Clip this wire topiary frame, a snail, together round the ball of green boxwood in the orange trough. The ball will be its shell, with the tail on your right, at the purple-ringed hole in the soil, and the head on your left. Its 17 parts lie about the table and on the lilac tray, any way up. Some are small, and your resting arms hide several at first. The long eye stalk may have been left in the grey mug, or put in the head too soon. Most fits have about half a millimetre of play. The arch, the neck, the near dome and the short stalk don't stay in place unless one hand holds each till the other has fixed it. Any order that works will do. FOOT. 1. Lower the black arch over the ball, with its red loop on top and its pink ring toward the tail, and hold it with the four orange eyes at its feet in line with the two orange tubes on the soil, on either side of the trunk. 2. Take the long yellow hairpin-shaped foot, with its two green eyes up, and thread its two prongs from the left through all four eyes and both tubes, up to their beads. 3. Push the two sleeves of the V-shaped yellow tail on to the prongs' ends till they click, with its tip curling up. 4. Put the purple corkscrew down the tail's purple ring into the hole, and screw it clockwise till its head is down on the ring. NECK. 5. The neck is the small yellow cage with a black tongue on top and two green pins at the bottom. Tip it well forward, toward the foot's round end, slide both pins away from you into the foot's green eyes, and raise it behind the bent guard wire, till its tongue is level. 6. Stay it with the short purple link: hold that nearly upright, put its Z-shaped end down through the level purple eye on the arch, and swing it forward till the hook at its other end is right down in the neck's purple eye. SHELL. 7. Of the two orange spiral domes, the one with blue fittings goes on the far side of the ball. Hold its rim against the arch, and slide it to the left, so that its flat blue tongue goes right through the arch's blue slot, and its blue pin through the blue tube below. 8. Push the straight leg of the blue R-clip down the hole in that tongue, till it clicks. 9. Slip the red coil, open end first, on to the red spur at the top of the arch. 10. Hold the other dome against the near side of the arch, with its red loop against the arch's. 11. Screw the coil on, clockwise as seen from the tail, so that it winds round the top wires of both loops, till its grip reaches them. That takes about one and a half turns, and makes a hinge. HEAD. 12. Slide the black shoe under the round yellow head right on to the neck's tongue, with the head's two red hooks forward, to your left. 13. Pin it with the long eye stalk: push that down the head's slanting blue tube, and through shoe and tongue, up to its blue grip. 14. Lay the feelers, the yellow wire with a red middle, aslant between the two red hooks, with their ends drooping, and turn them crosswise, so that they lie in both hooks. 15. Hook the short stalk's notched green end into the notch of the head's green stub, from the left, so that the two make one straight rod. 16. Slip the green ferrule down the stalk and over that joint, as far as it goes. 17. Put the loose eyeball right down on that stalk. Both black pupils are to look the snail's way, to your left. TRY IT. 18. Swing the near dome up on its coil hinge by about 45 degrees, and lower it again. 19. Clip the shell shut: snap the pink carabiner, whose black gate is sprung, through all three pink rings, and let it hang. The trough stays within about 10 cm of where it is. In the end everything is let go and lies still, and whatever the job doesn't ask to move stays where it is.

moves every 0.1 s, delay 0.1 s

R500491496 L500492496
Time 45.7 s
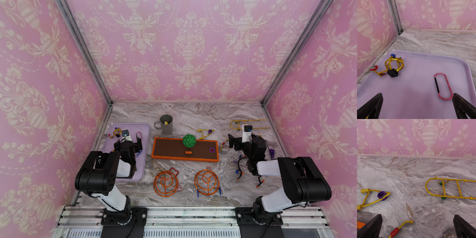C551 R584693383486533593599504514095 L428700380471534589596510528094

R500483493 L500483493
R500469487 L500471488
R500462484 L500466484
R502467484493501499500 L501472483493501500500
R504474487487502498500 L502479485487502500500
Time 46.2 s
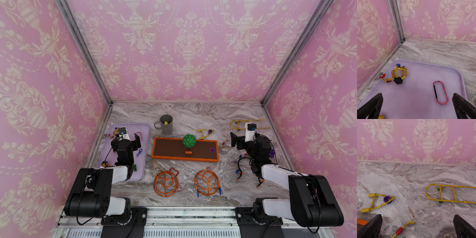C551 R584682380486529595599504514095 L428688378471529591596508528094

R508489491478503497500 L503488492478504499500
R511502491471504496500 L505494496472506499500
R514513487465504496500 L507503494466508498500
R516515481462505495500 L507509489462509497500
R517515471461505495500 L508509478460510495500
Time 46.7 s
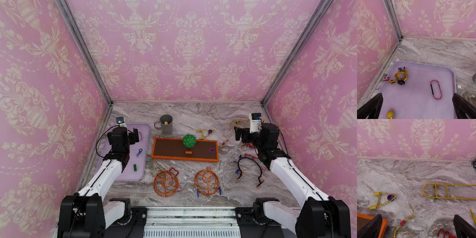C551 R586670379489548587599505510095 L429675378475546585597511522094

R516513462461504495500 L510507469459510494500
R516507451461504495500 L512501455460510492500
R516502445461504495500 L513496446460510491500
R514497438461503496500 L514492437461509490500
R512495433462503496500 L515489431461508489500
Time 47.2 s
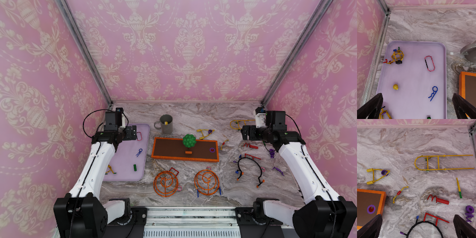C551 R592666369497578562600502502095 L432668371488577563599510508094

R510497437467502497500 L515492435466507490500
R507499444472501498500 L513495442471505491500
R505504460479500498500 L509502457479504494500
R503505474486500499500 L506505471486503496500
R502504484491499499500 L504504482491502497500
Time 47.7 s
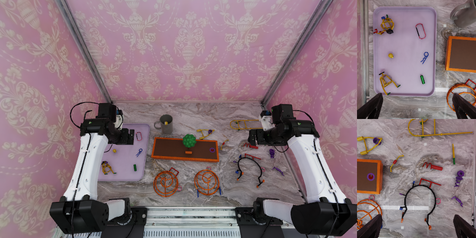C551 R595663353500593537600500499095 L435662355498593537600502500094

R502501490495499499500 L502502489495502498500
R502500494496499499500 L501500493497501499500
R502499496 L501499495
R502499497 L501499497
R501500498 L501499498
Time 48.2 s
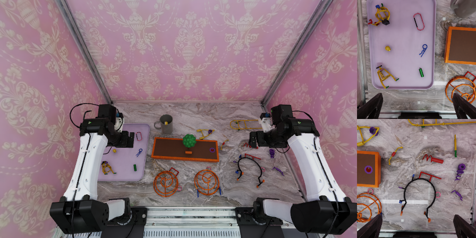C551 R595664350500595532600500500095 L436663351500595532600500499094

hold
hold
hold
hold
R502503515502500500493
R503507529503500500493
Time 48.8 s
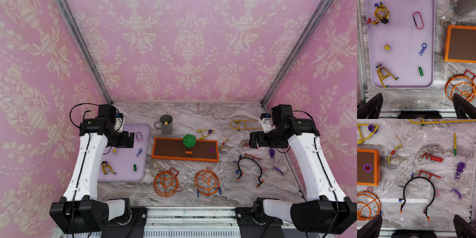C551 R595664350501595531600499500095 L436663351500595532600500499094

R507515552505499501484
R509521569507498501487
R512527579509498501480
R512531584511497501486
R513534583512496501480
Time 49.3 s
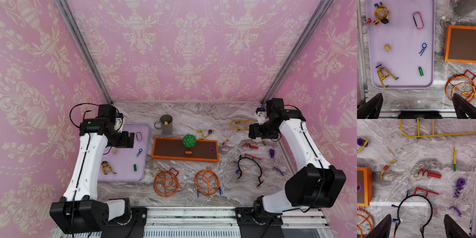C551 R599674369501596529600499500067 L436663351500595532600500499094

R515537582513496501486
R516541578513496502480
R517545575513495501487
R517547568513495501493
R517547563513495501500
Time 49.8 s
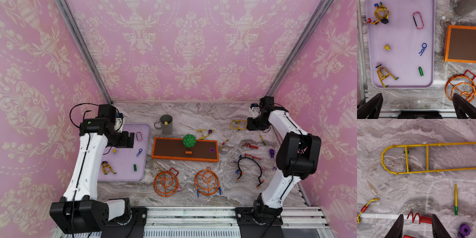C551 R607695396500594535600499503038 L436663351500595532600500499094

R513537550512496501500
R509527541512496501500
R503510528510497501500
R500499521509497501500
R498495514506498501500
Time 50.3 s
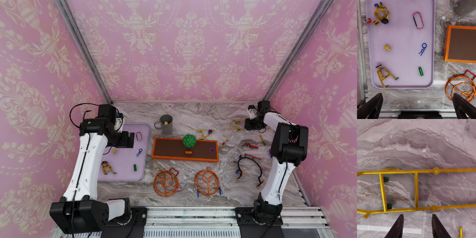C551 R612711408499592540600499505038 L436663351500595532600500499094

R498497510505499501500
R497499507503499502500
R497501506503499502500
R497501504
R498502503
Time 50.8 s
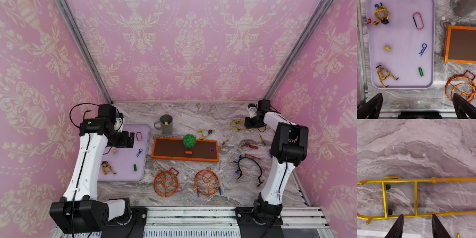C551 R612709411498589545600499506038 L436663351500595532600500499094

R498503500
R499504499
R500503498
R500503498
R500503498
R500502498
R500502498
R500502498
R500502498
R500501498
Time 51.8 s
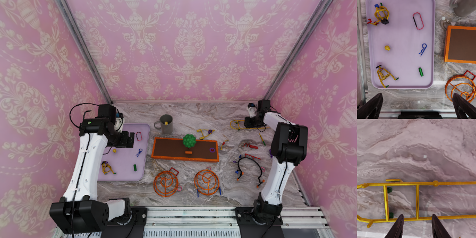C551 R612709412497589546600500507038 L436663351500595532600500499094

hold
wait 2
R499506504499500500490
R498510508499500500490
R497513511499500500494
R497508513
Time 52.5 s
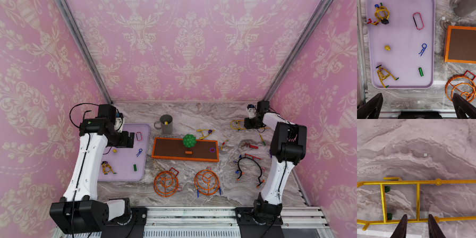C551 R612713412497590544600500507028 L436663351500595532600500499094

R498499513
R499495513504500499500
R499496514504500499500
R498499514503500499500
R498501514
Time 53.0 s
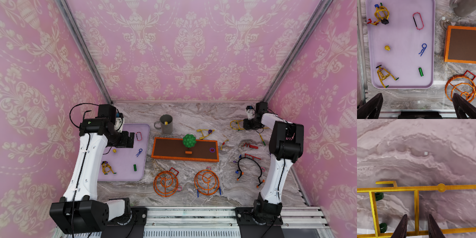C551 R612716413497590543600501507028 L436663351500595532600500499094

R498501514
R497498512503500499500
R497495510503500499500
R497494508
R498493508
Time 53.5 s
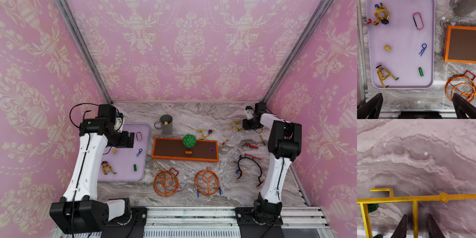C551 R612719415496590543600501507028 L436663351500595532600500499094

R498494508
R498494507
R498494507
R499496505
R501498503
hold
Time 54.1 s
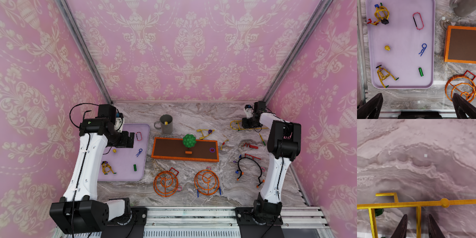C551 R611717417497589545600500507028 L436663351500595532600500499094

hold
hold
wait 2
R500500500500500500472
R500500500500500500472
R500499500500500500491
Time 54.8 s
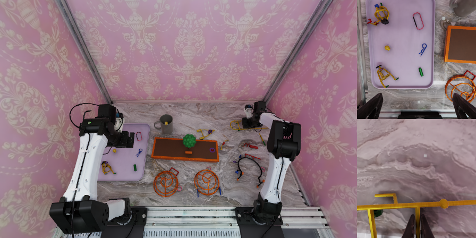C551 R611717417497589545600500507007 L436663351500595532600500499094

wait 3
R500491499
R500482498
R500474498
R500468498
R500471498
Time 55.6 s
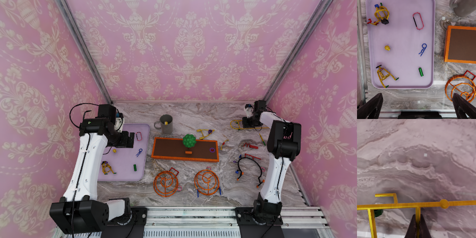C551 R611716417497590544600500507005 L436663351500595532600500499094

R500475498
R500478498
R500478499
R500479501
R501486502
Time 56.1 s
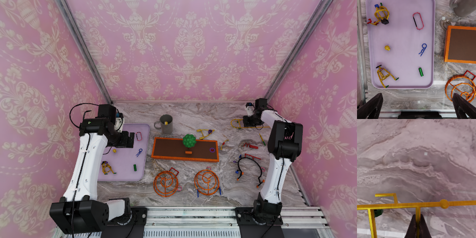C551 R611711416497590543600500507005 L436663351500595532600500499094

R500496501
R500503500
R500505499
R500505499
R500504500
R500504500
R500504500
R500504500
R500504500
R500504500
R487497505502500504496 L508493508504506499500
R474491510505499508496 L516486516508511499500
R454479516509498515496 L528472527515520498500
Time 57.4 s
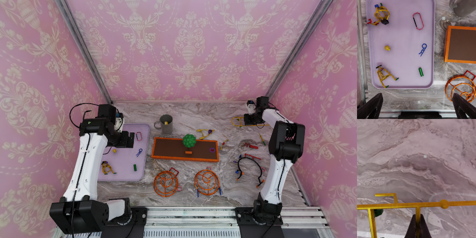C551 R611708417497589546600500506005 L436663352501594533600500498094

R436467521513497522496 L539462535521527497500
R424455520514495526496 L547455536525532497500
R421445517515495529496 L552452535526534497500
R421436511515494531496 L556448530527535497494
R421431507514493532496 L557443527528536498494
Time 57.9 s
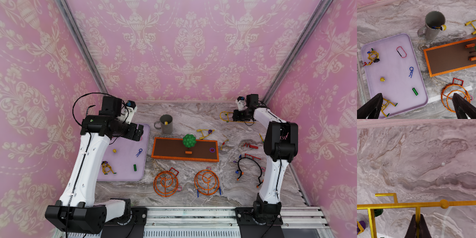C551 R590703422477582552597520511005 L449650361514585551595502470094

R422432499511491532496 L558442521529536498500
R422435492509489532496 L559441517530535498500
R423437484506487531496 L555444510529533499500
R425436478504486531496 L552444506528531499500
R426434474503484530496 L541454504523525499500
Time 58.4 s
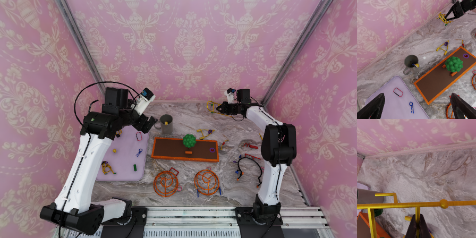C551 R557681422443561555581554525005 L471627366544561566573519434089

R427434470502482530496 L534463502519520499500
R425437471500479529496 L522478502513513499500
R424439472499478529496 L515487503508509499500
R424440471497475527496 L509491504505506499500
R424443470496473526496 L507493504504504499500
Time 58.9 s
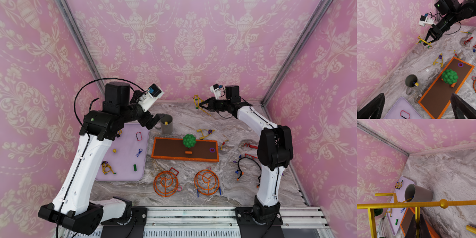C551 R528662413416538539552577537005 L480617366556550567561530427089

R427453464493471523496 L507494504503504499500
R430463458490469520496 L506494504503503499500
R434468450488467517496 L506495503503503499500
R438466444489466515496 L504496502502502499500
R446469440490465512496 L503498501
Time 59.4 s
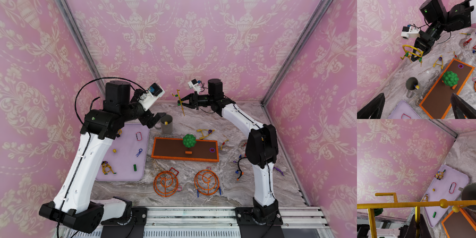C551 R498645399401515504515590541005 L481616367558548566559532426089

R453471438490465510496
R466478447492470507496
R477486456493475504496
R490493474496484502496
R497497487499491502496
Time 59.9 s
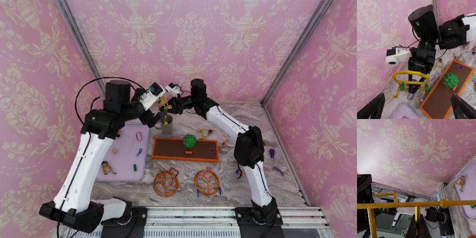C551 R480636378406503466491595531005 L482616367559547566559532426089

R502499497500496501496
hold
R501503501
R501503502
R501502502
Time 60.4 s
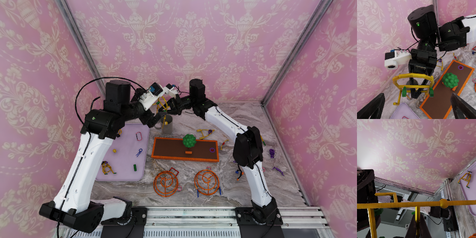C551 R480634375408502461489595529005 L482616367559547566559532426089

R501502502
hold
hold
hold
hold
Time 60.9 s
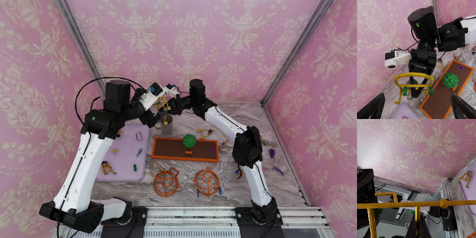C551 R480635376408501460489595529005 L482616367559547566559532426089

hold
L502505506499500500491
L504509511499500499491
L506512514499500499495
L506511513
L506509511
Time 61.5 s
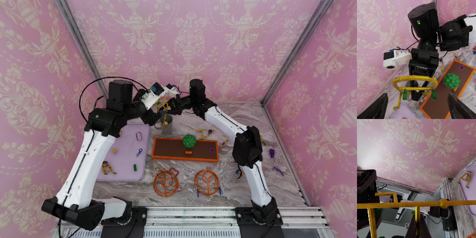C551 R480635376408501460489595529005 L482618369559548566558532425080

L505505510
L505505509500500498500
L504506509
L505507509
L504507507
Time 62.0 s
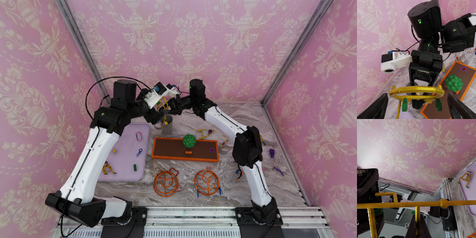C551 R480635376408501460489595529005 L484620373559547565558531425080

L503505505
L501503503
L501502502
L501502502
L501503502
